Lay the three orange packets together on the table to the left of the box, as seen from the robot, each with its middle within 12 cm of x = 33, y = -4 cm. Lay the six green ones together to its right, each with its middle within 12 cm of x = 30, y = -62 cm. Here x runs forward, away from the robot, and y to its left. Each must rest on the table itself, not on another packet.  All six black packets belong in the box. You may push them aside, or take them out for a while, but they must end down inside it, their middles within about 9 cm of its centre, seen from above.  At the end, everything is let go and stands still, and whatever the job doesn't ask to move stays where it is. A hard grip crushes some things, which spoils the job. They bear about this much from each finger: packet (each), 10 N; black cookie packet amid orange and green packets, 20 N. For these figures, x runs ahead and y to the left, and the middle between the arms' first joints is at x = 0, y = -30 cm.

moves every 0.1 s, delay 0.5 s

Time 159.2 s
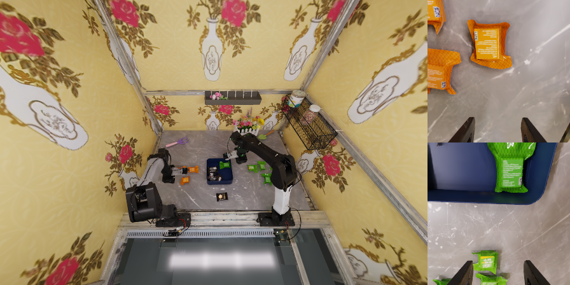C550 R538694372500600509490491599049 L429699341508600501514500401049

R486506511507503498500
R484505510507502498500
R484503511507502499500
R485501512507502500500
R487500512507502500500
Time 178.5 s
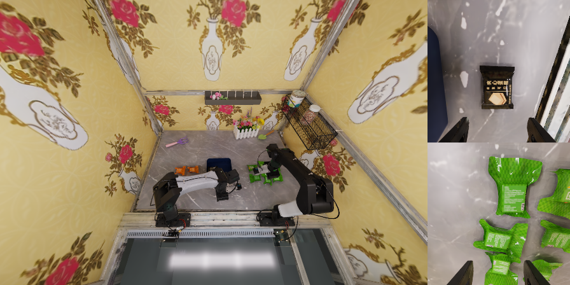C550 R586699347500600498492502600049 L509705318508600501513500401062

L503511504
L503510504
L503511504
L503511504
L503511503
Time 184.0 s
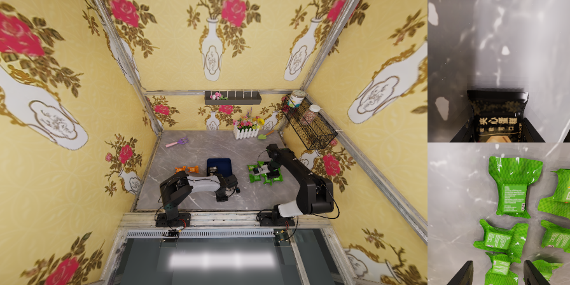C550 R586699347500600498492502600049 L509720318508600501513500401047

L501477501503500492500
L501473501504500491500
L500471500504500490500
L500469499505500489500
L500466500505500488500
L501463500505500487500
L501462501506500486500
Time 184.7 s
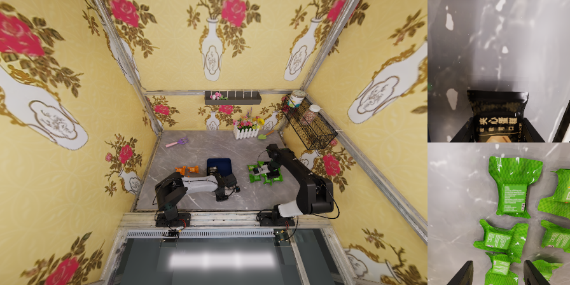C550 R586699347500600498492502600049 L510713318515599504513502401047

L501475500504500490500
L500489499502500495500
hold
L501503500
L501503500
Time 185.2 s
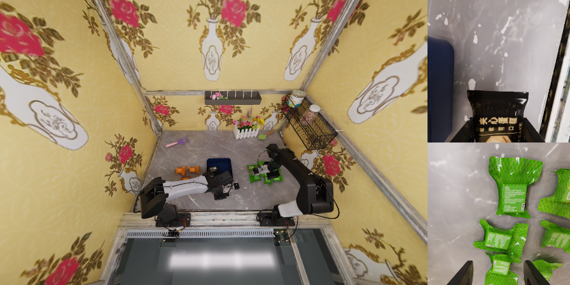C550 R586699347500600498492502600049 L510699318531594512514508401047

L502503501
L502503501
L503501501
L503500501
L503500501
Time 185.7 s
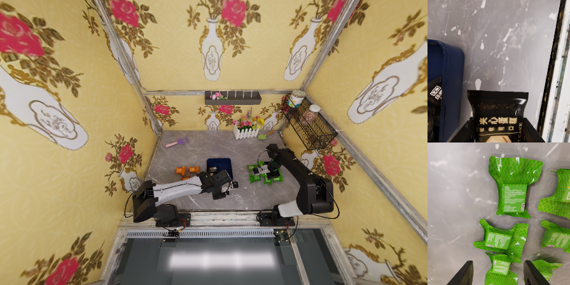C550 R586699347500600498492502600049 L510695318535593514514509401047

L502501501
hold
hold
hold
hold
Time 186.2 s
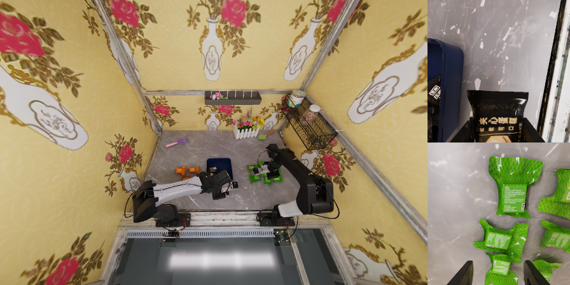C550 R586699347500600498492502600049 L510696318535593514514509401047

hold
L501494508
L502488517499500501500
L503483530498500503500
L504479538498501504500
L502484531498502504500
L499491529497503506500
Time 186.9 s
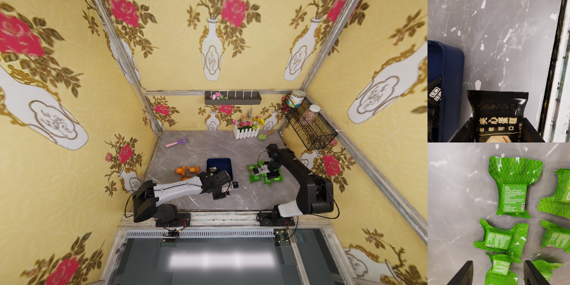C550 R586699347500600498492502600049 L510696319535593513514509401047

L497495530496504507500
L499495536496504508500
L499496539496503508500
L498497537495504508500
L497497532495504508500
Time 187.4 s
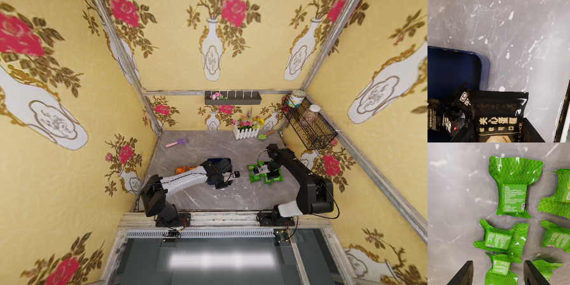C550 R586699347500600498492502600049 L513691332532594513517508402047

L496499532495504508500
L496499532494504509500
L496500524495503507500
L494509522494503508500
L492518519494503509500
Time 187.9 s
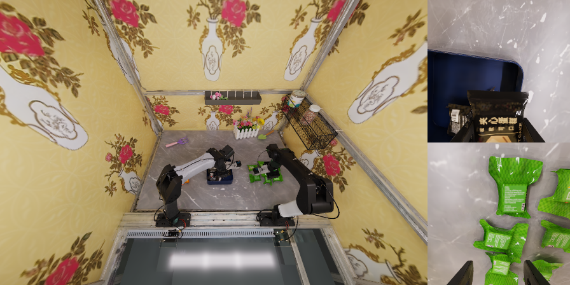C550 R586699347500600498492502600049 L515691351525596510516506401047

L495521521494502508500
L493531515495502508500
L491535507495501508500
L493535502496502507500
L494527502498501505500
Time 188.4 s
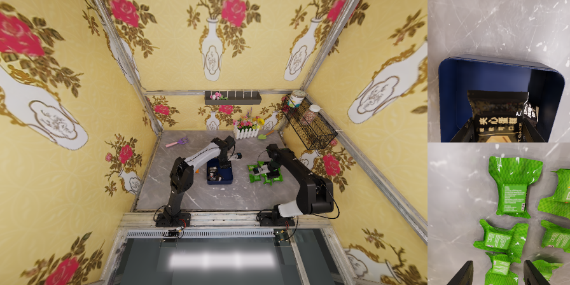C550 R586699347500600498492502600049 L517693364519598506514503401047

L495526501499501504500
L495523502500501503500
L496522502
L496521502
L496518502
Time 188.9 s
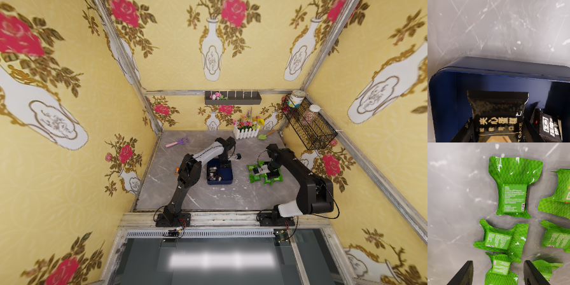C550 R586699347500600498492502600049 L516706368512599500513499401047

L496515502
L496514501
L495514500
L495514500499500503500
L495513500499500503500
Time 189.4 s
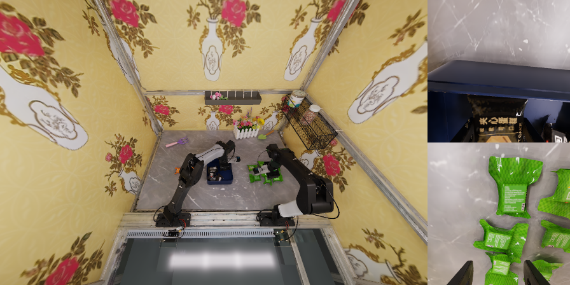C550 R586699347500600498492502600049 L516713368511599500513499401047

L495510500499501503510
L494508499499501503510
L494506498498501503507
L493505498498500503500
L493505498498500503500
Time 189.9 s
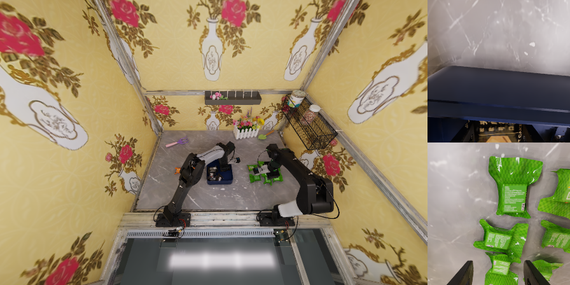C550 R586699347500600498492502600049 L516717369512599501513500401047

L493505498498500503500
L493505498498500503500
L494504498498500503500
L496502498
L498500498
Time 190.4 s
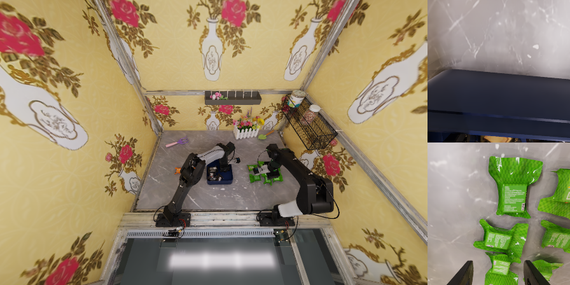C550 R586699347500600498492502600049 L517717369512599501512500401056

L500498499
L500498500
L500498500
L500498500
L501498500
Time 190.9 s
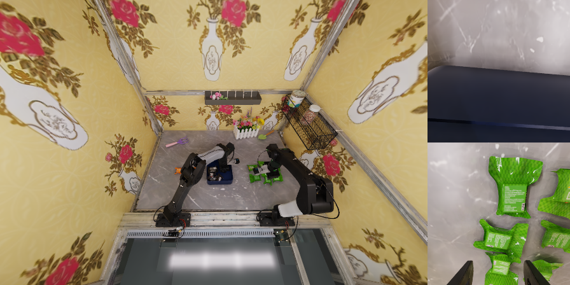C550 R586699347500600498492502600049 L515719369510600500512499401056

L501498500
L501498501
L502498501
L502498502
L502499502
L502499501
L502499501
hold
L501495500501500499500
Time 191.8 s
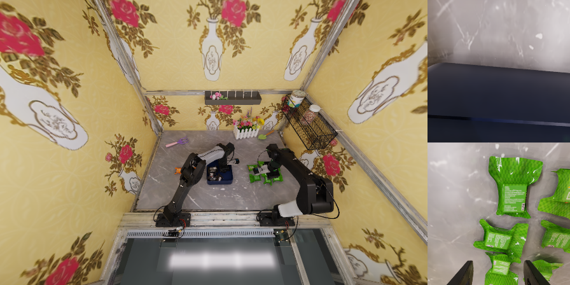C550 R586699347500600498492502600049 L515719369509600499512498401056

L500492500502500499500
L500485499503500498500
L500479499503500497500
L500470499505500495500
L500463499506500494500
L500457499507500493500
L501455500508500493500
L500456499508500493500
L498456498507499493500
L498455497508499492500
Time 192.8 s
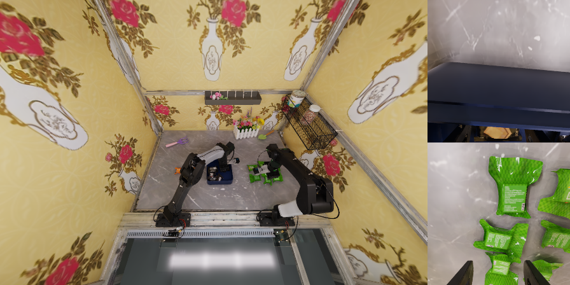C550 R586699347500600498492502600049 L515713369512599503512501401056

L498453497508499492500
L498465497506499494500
L499477498504499495500
L498488498502500497500
L498492498
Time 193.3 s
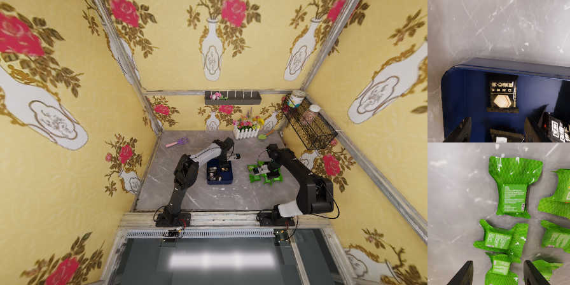C550 R586699347500600498492502600049 L516700370519598511513509401056

L499492498
L499492498
L499492499
L501492501
L502494502
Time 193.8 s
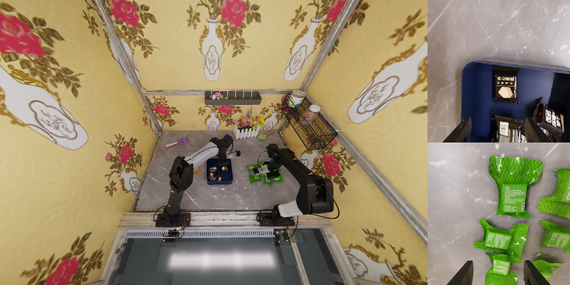C550 R586699347500600498492502600049 L516694370523596515513512402056

L502498502
L502500501
hold
hold
hold
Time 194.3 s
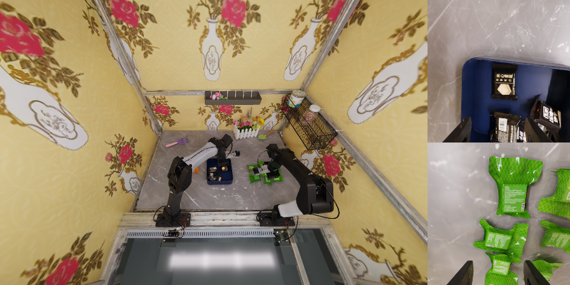C550 R586699347500600498492502600049 L515692369524596516513513402056

hold
hold
hold
hold
hold
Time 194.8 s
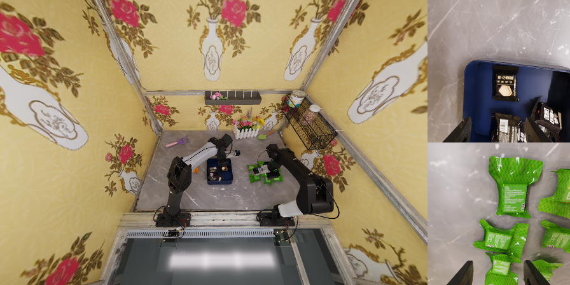C550 R586699347500600498492502600049 L515691369525595516513513402056

hold
hold
hold
hold
hold
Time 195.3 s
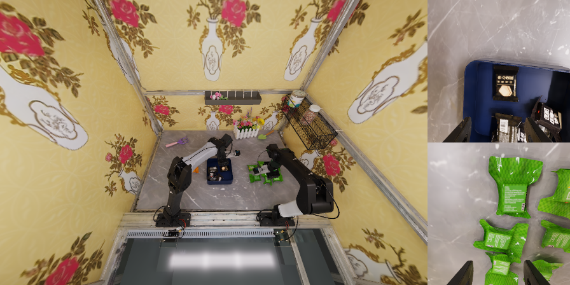C550 R586699347500600498492502600049 L515691369525595516513513402056

hold
hold
hold
hold
hold
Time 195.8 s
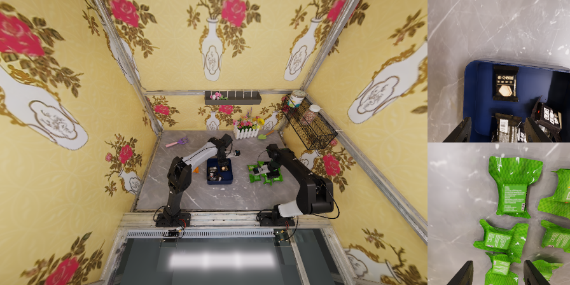C550 R586699347500600498492502600049 L515691369525595516513513402056

done
